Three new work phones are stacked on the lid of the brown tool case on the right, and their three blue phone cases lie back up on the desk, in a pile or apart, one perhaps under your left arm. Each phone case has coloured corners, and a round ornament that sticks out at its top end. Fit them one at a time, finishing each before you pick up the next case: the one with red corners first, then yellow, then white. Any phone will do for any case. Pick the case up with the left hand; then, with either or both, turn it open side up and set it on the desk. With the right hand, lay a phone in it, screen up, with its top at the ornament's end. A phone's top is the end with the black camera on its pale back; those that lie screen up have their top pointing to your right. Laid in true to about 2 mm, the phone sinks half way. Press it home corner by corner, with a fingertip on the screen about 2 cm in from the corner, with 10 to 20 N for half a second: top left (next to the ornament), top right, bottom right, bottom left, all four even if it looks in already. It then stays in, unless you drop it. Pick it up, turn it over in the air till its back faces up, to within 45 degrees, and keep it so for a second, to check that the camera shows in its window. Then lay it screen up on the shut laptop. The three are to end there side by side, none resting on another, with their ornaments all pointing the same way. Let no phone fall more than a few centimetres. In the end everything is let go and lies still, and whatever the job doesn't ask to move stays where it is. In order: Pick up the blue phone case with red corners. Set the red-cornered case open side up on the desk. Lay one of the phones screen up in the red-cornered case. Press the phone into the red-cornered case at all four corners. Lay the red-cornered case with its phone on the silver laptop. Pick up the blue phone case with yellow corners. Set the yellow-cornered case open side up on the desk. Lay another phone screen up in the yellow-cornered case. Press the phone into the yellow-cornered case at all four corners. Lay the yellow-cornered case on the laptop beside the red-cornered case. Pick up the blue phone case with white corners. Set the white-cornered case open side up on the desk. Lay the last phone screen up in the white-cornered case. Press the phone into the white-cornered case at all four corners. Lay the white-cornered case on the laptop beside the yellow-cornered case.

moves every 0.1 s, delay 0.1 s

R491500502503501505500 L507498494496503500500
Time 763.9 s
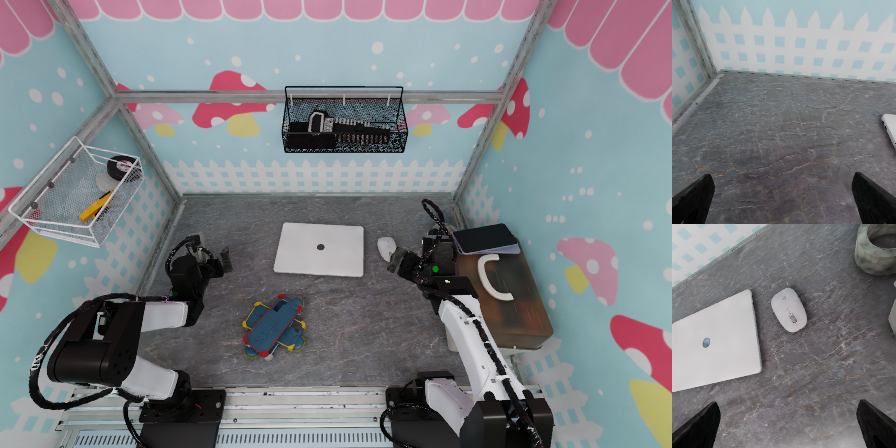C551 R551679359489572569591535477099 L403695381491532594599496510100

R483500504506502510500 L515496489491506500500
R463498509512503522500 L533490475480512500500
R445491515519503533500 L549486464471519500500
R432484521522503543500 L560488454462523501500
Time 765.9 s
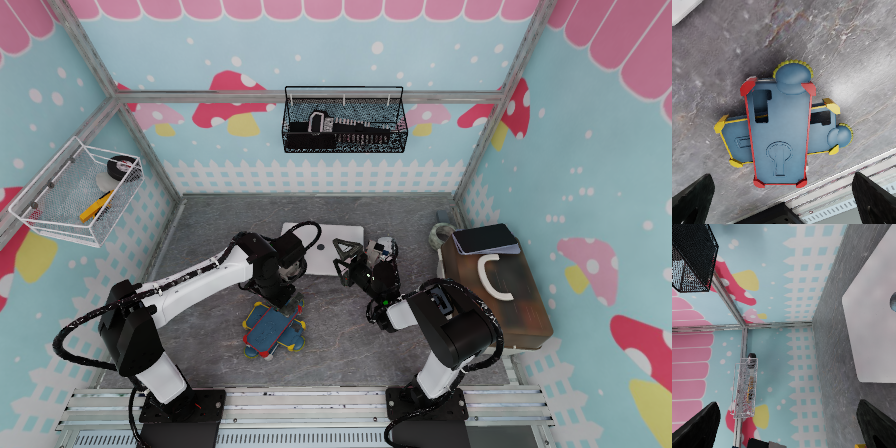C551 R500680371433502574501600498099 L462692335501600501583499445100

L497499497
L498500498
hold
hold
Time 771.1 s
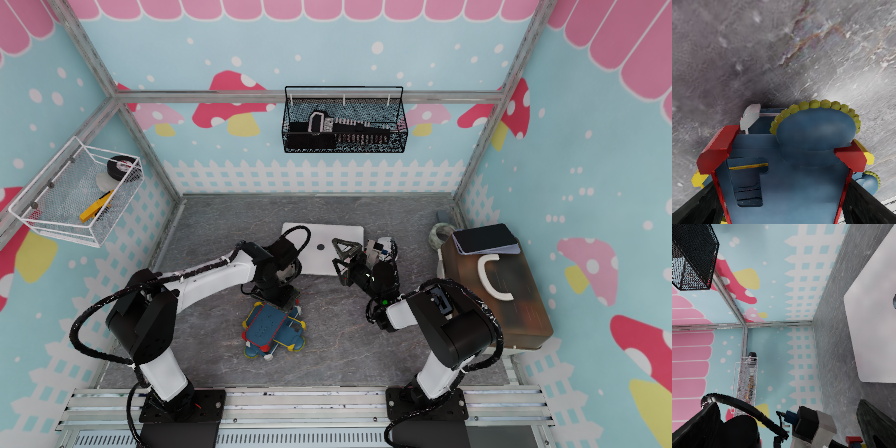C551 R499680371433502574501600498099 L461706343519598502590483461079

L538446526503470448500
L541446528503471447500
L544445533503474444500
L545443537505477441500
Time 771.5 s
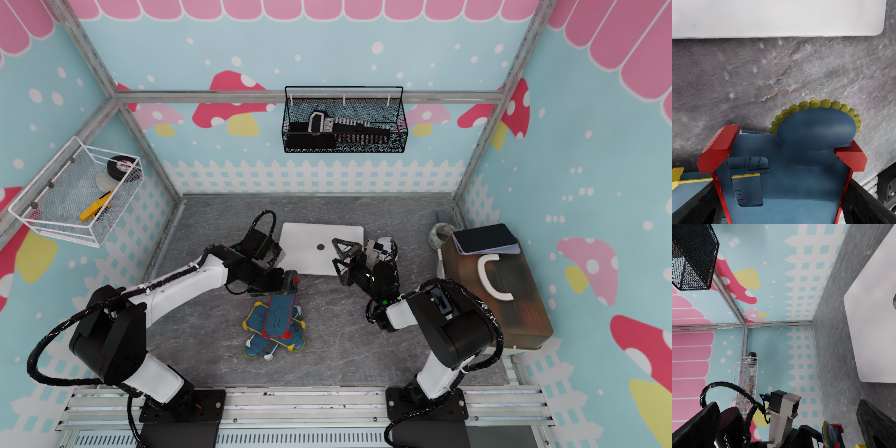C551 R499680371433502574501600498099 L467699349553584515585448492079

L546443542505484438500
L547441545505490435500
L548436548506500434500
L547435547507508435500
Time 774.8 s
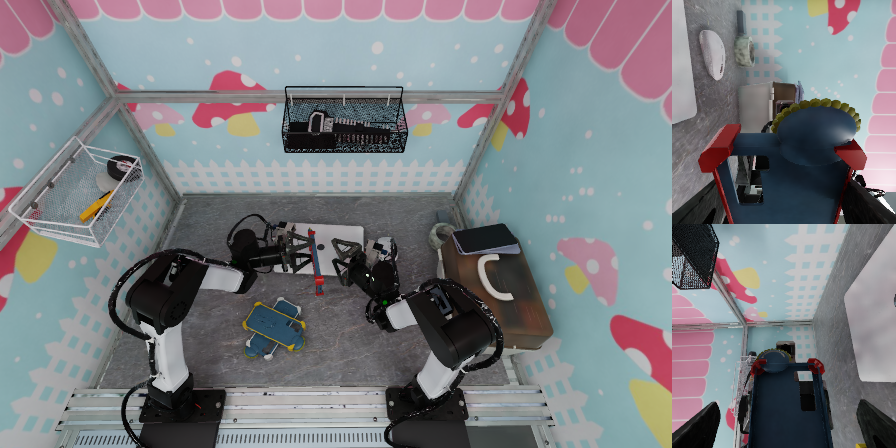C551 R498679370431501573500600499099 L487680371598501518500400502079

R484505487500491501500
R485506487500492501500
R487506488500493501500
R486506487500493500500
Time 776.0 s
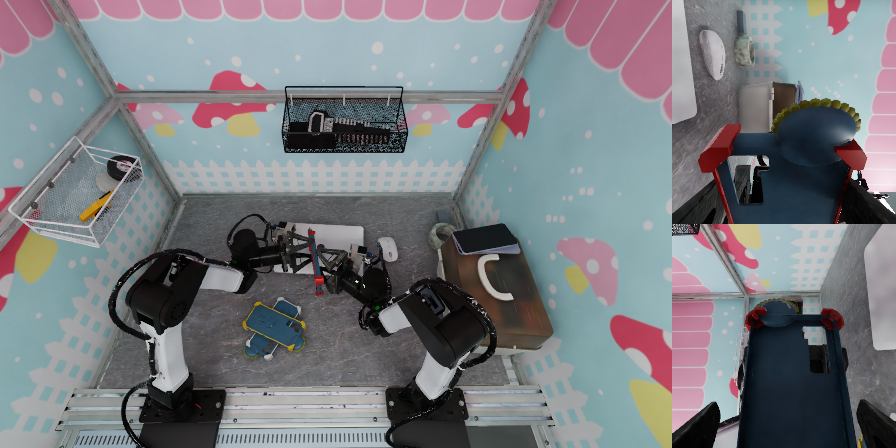C551 R488679362421498562499600501099 L487680371598501518500400502079

R497507496
R498507497
R499507498
R499507498
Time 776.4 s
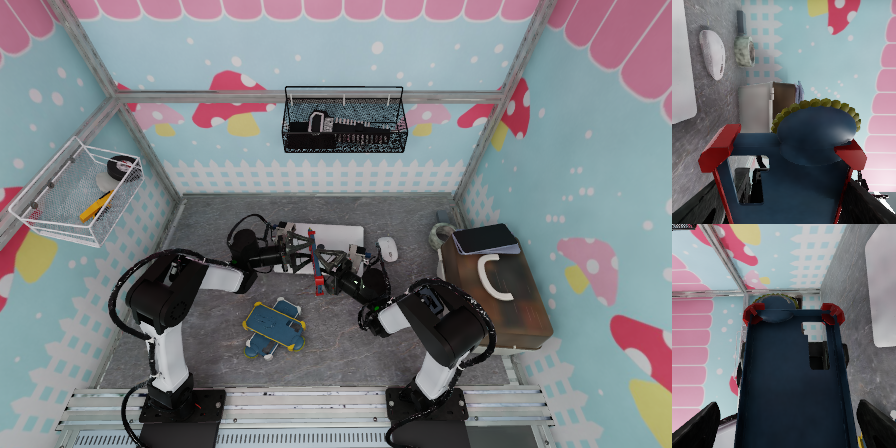C551 R487679361420499561499600501099 L487680371598501518500400502079

R500504498
R500502499
R501502499
R501502499
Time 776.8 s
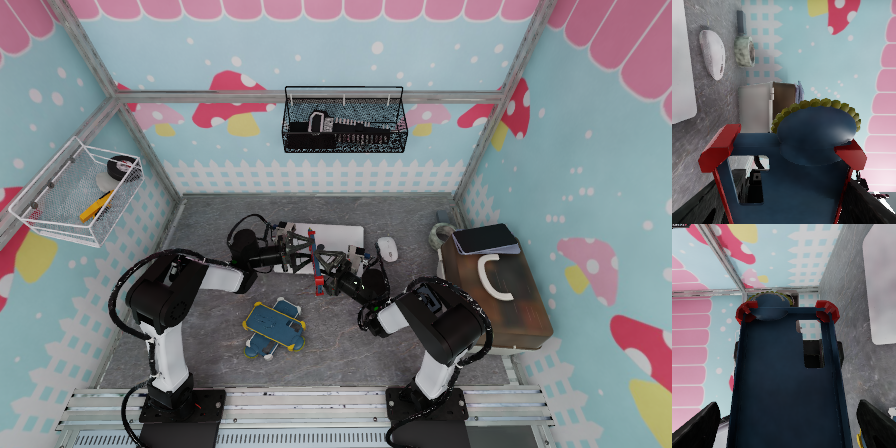C551 R487680361420499560499600500099 L487680371598501518500400502079

R501503499
R501503499
R501502500
hold
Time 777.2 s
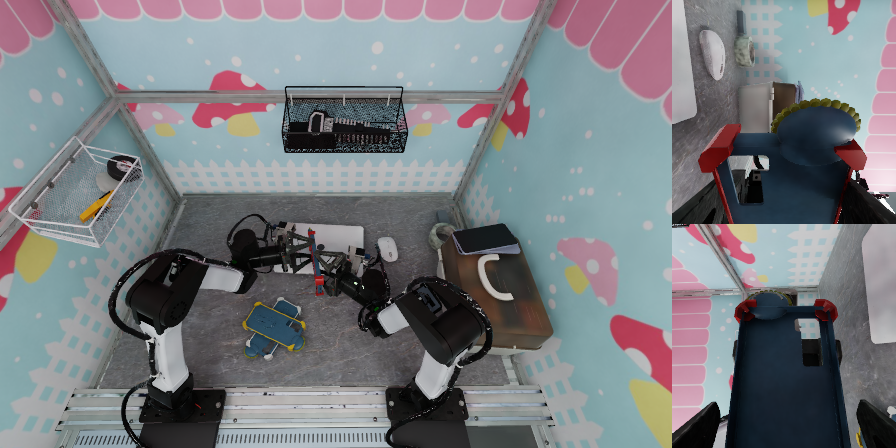C551 R487680361420499560499600500099 L487680371598501518500400502079

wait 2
R500500500500501499494
R500501500500501499494
R500501500500501499488
R500501500500500499488
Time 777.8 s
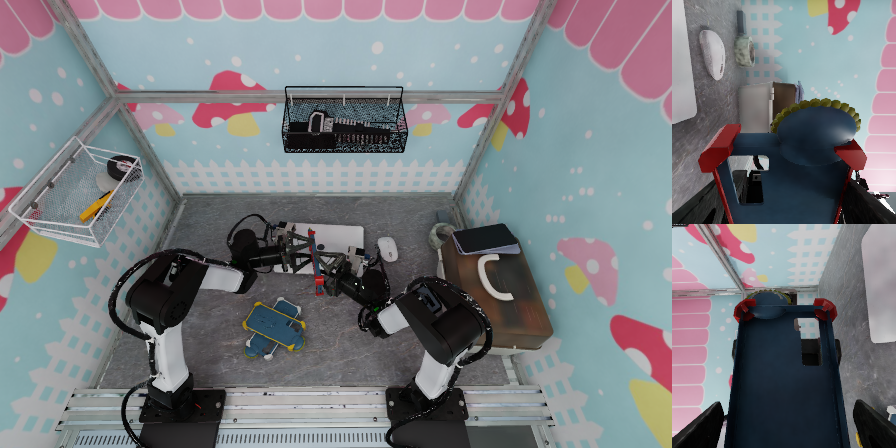C551 R487680361420499560499600500090 L487680371598501518500400502079

R500500500500500499488
R500500500500500499488
R500500500500500499488
R500501500500500499488
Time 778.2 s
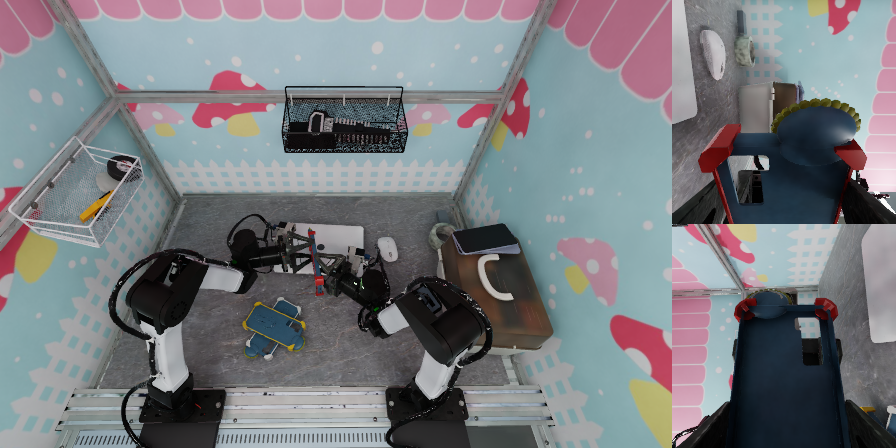C551 R487680361420499560499600500079 L487680371598501518500400502079

R500501500500500499494
R500501500500500499494
R500501500500500499494
R500501500500500499504
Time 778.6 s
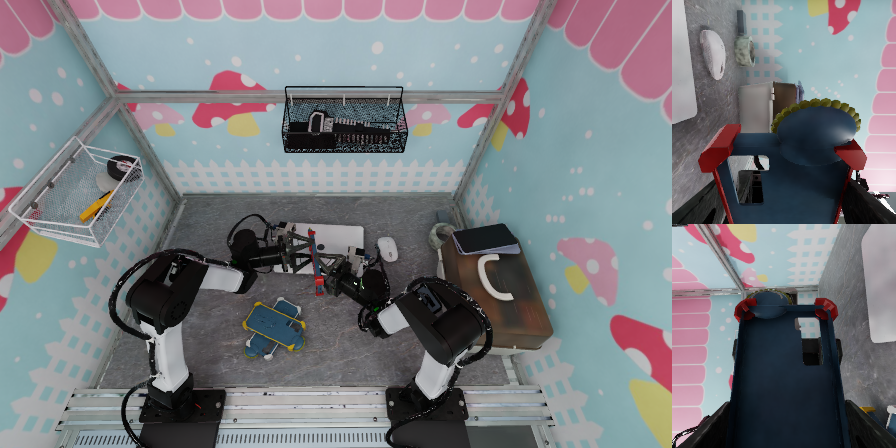C551 R487680361420499560499600500079 L487680371598501518500400502079

hold
hold
L500500500500500500522
L500500500500500500522
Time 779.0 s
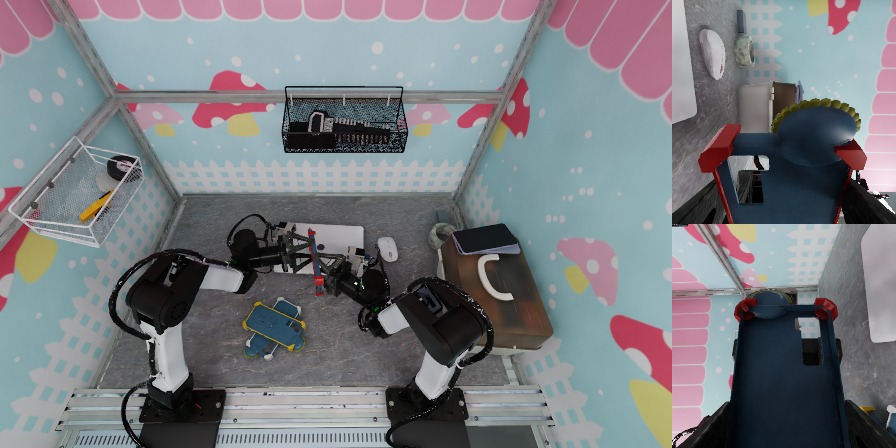C551 R487681361420500560500600499079 L487680371598500518500400502086

L500500500500500500514
R500493501502500503500
R500493501502500503500
R500493501502500503500
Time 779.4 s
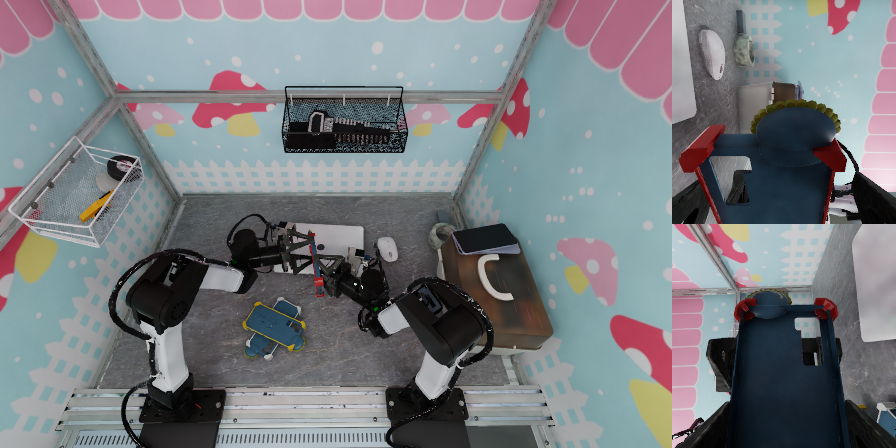C551 R487682361420503560502600498079 L487680371598500518500400502099

R500493501502501503500 L498501499
R500494501501501503500 L496501499
R500496500 L483501496
L470501494
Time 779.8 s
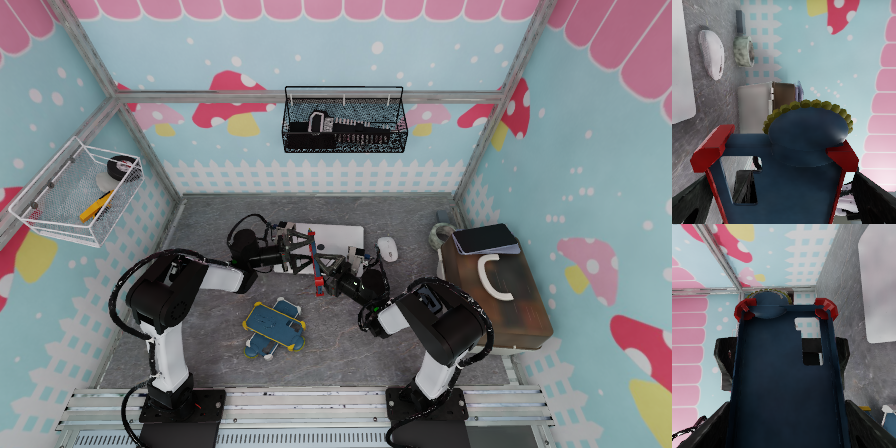C551 R487680361420500560500600500079 L486680372598500518500400501099

R506501505500502500500 L455502488505495505500
R513502509500505499500 L448497481511492509500
R529510510500511492500 L450492475521489518500
R543516510501517485500 L453495474527486526500
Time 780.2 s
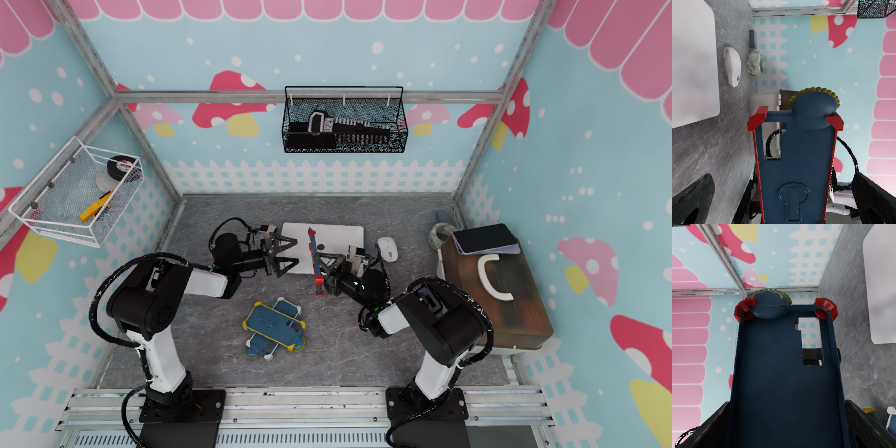C551 R488681362421500562500600500079 L470679369596505528507400494099

R555524501502522473500 L454505474528485535500
R559528494504523463500 L453518475525485541500
R560537489502522455500 L451527477520488547500
R563547488499521449500 L450534476516492552500
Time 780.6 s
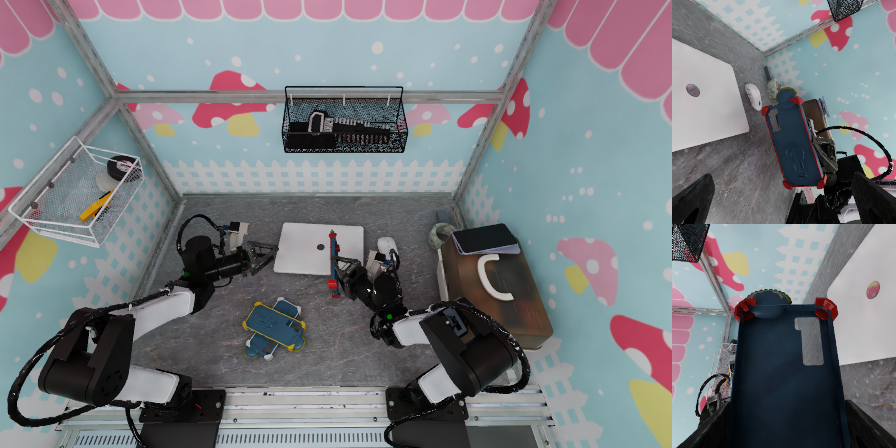C551 R504683359437513577525597504079 L457672363585520548540415464099

R565555487495519444500 L450538473510497555500
R566559484492517441500 L450533473508502557500
R567559481489514440500 L450528470505509557500
R567558479487512439500 L449527467502513557500
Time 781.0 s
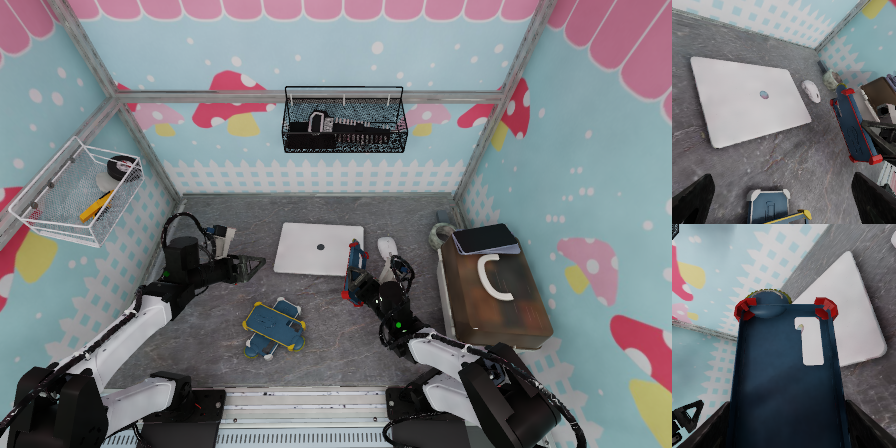C551 R520693356463536586566575497079 L443676359565549558576452455099

R567555476485508439500 L450526464498519556500
R567551475484506440500 L451524462495523555500
R559545476485503447500 L452521461491528552500
R553540479486502453500 L453520461488530550500
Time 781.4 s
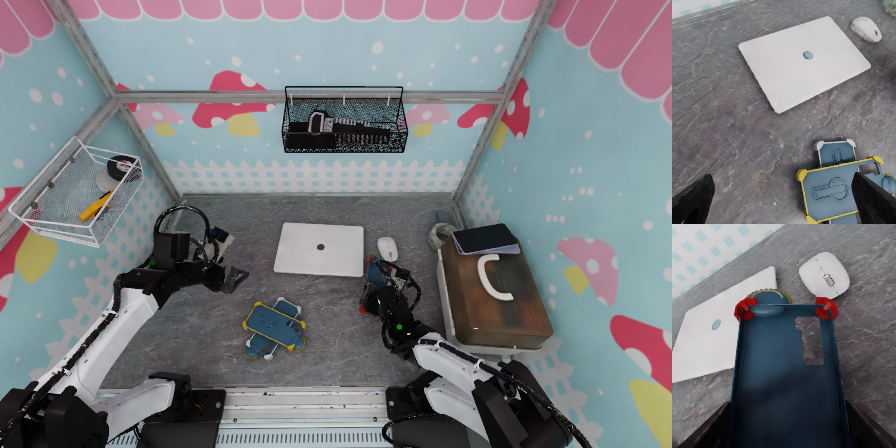C551 R535705351493557582594531486079 L430678354541575552580497441099

R540536484489502466500 L454521460484533546500
R529534489492502477500 L456518459482535543500
R519528493496501487500 L464514463482530534500
R512521498499502493500 L472511467484525526500
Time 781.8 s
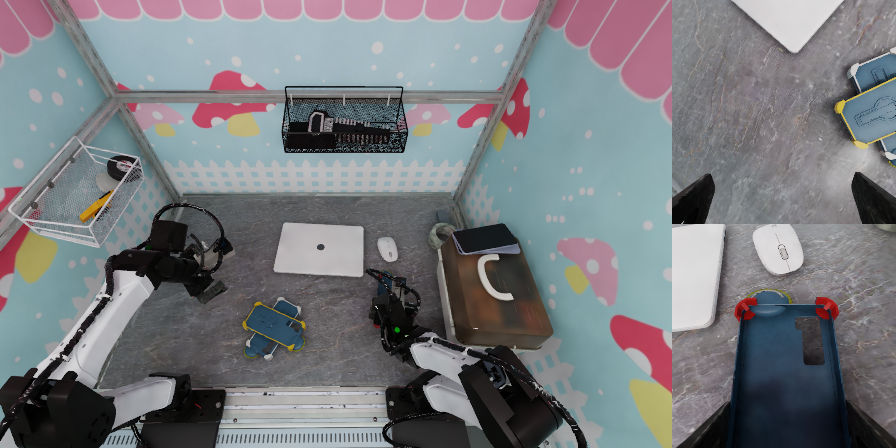C551 R543717346509565575599504485079 L417681348518592535556520420099

R507511502502502496500 L482508472487516516500
R505507503503502497500 L489506478490510509500
R505506500 L494505482492505505500
R506505497 L496504485493502502500
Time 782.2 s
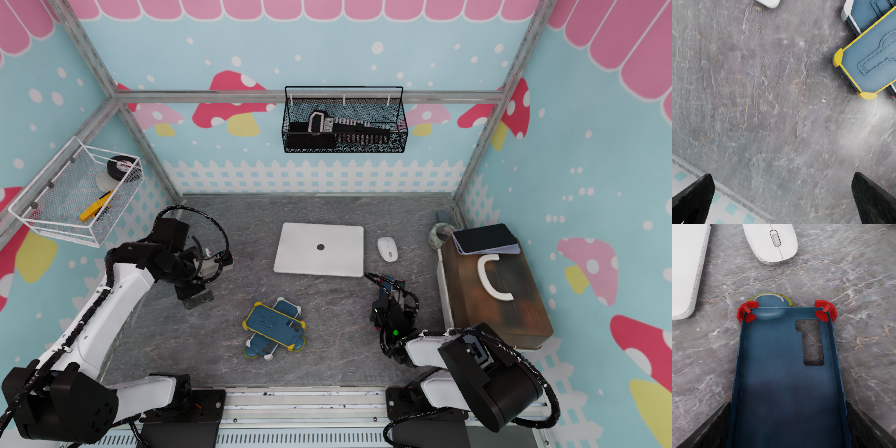C551 R544720348511563577599502484079 L414682345510596528542521412099

R506505496 L497503486494501501500
R505505495498501498500 L498503487494501501500
R505505495497501498500 L499502489495500500500
R505505495497501498500 L500501492496500500500
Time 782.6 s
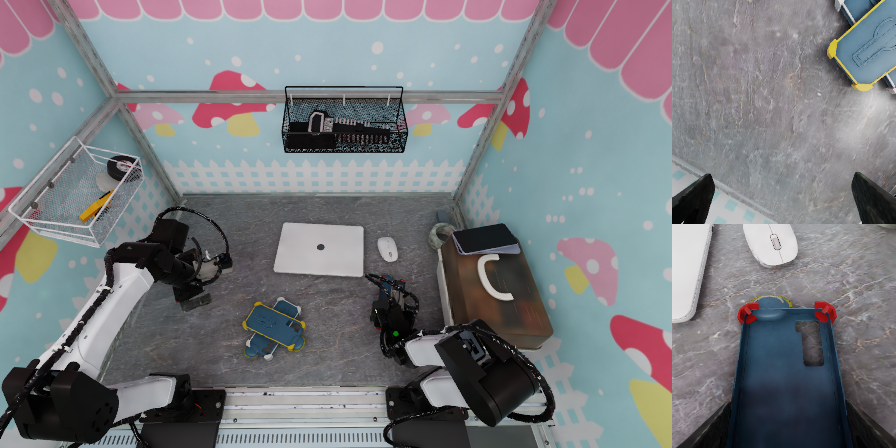C551 R544719348511562578599503485079 L413683342509597524541519411099

R505506495497501498500 L500501495
R505505495497501498500 L500501498
R505505495497501498500
R505505495497501498500
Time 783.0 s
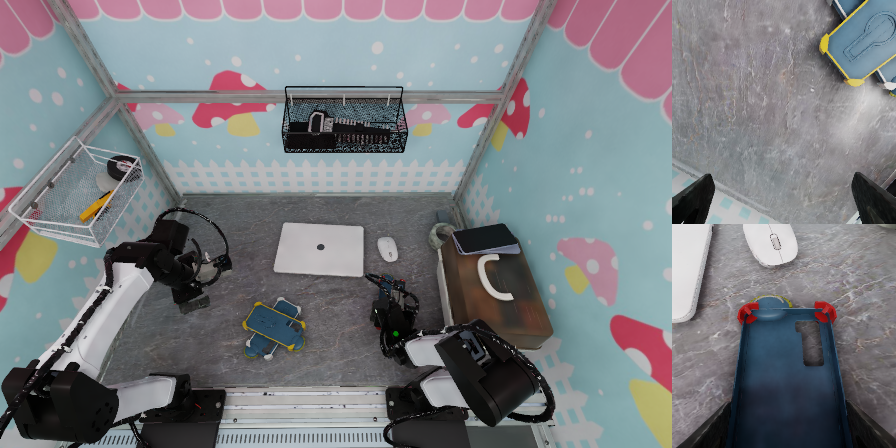C551 R544720348511562578599502484079 L413683341509597522541517410099

R505505495497501498500
R504504496
R503504496
R502504497
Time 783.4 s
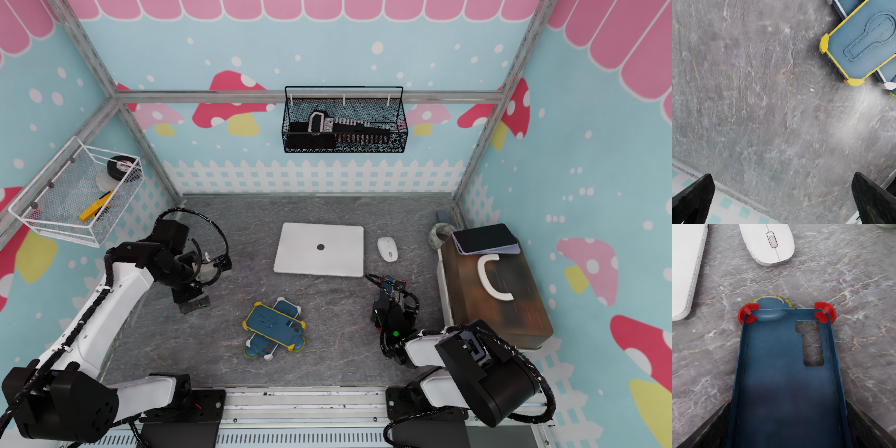C551 R545720347512562577599501484079 L413683341509597522541517410099

R501504497
R501504497
R501503497
R501503497
R500503498
R500503498
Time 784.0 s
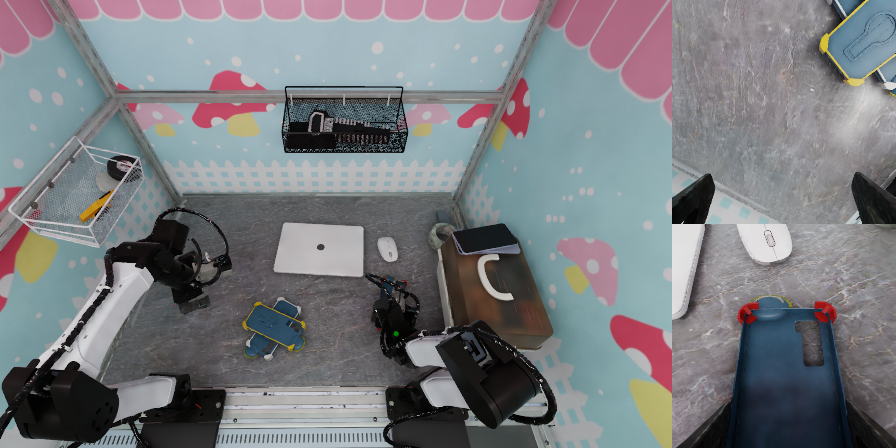C551 R545720347513562577599501483079 L413683341509597522541516410099

R500503498
R500503498
R500503498
R500503499499499500515
R499502499499499500515
R498500501501499501510
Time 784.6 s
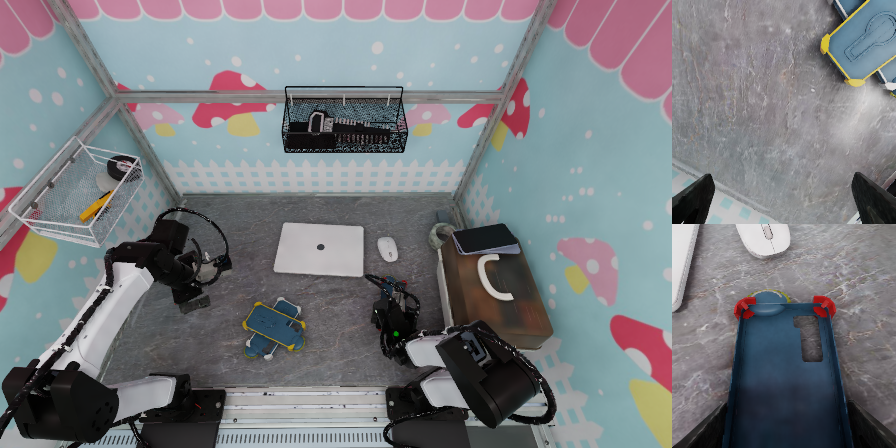C551 R547721346514564575598500482093 L413683341509597522541517411099

R495497503
R495497503
R495497503
R496497503
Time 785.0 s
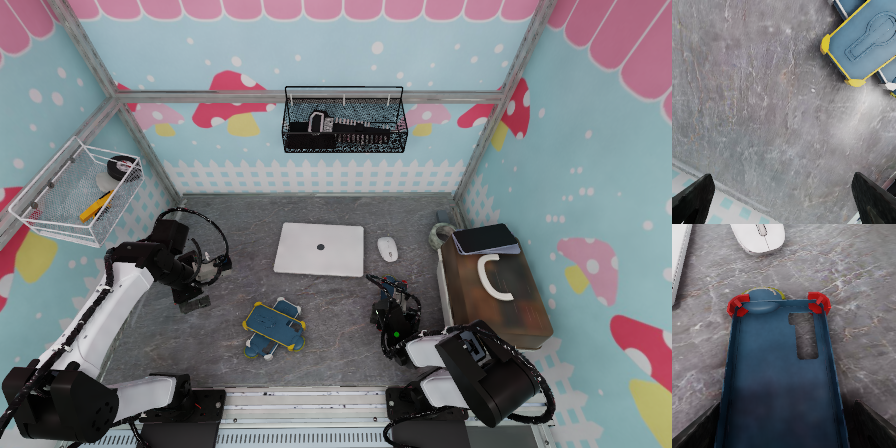C551 R547721346514564575598500482093 L413683341509597522541517411099

R496497503
R497497503
R497497503
R499497502
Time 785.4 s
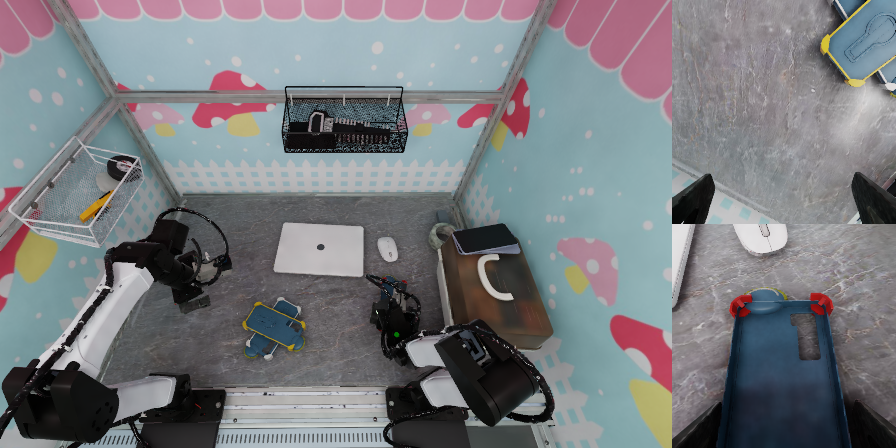C551 R546721346513564576599500483093 L413683341509597522541517410099

R499497502
R499497502
R500497502
R500497502
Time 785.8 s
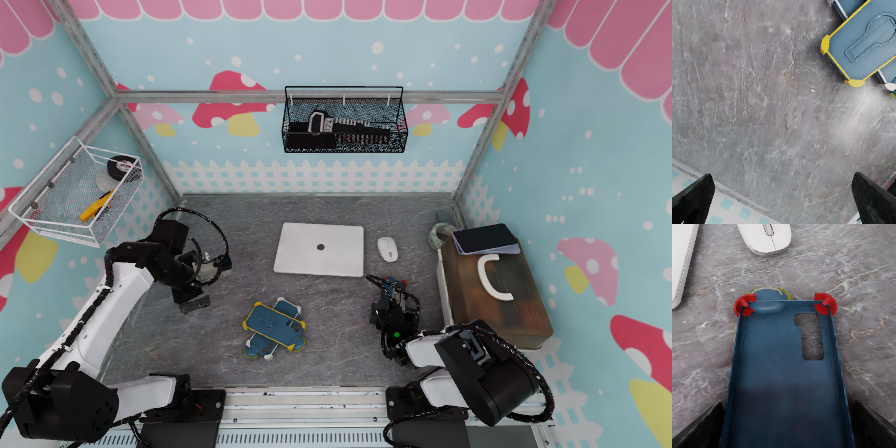C551 R546721346512564576599500484093 L413683341509597522541517410100

R500497502
R499498502
R499497502
R499497502
R500498502
R500498502
R500498502
R499498502
R499498502
R499498502
R500498502
R500498501
R500498502
R499498501
R500498501
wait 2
R500491501
R500484501
R502466502499503500500
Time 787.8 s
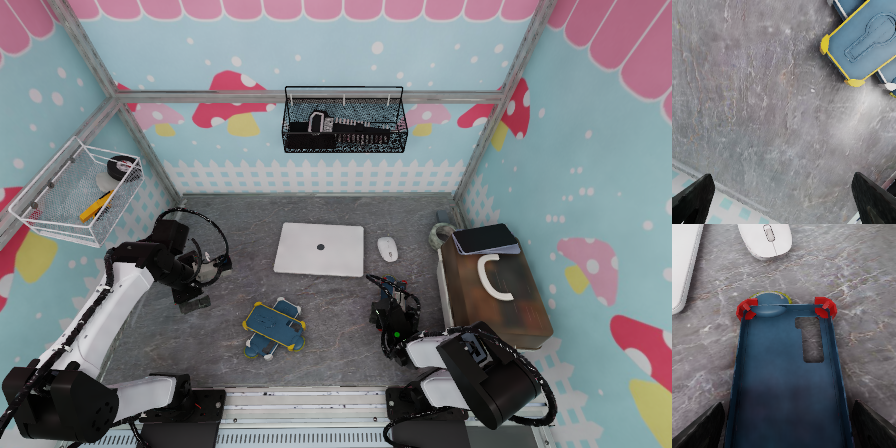C551 R545718347511562578599502484093 L413683341509597522541517410099

R504454503496505499500
R512443505492514499500
R522443504486522499500
R532446503482530498500
